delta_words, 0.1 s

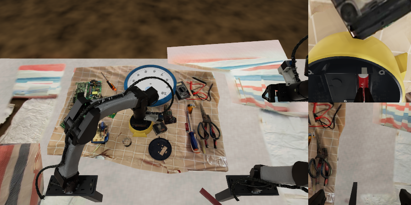R 481 563 418, 0 88 47, 100 -2 3, 93. L -65 834 433, -1 100 0, -5 0 -100, 4. Camera 876, 0 83 56, 100 -1 0

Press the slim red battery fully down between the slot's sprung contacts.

R right 0 L down 3 near 1 tipnear 1 tipleft 1 close 1
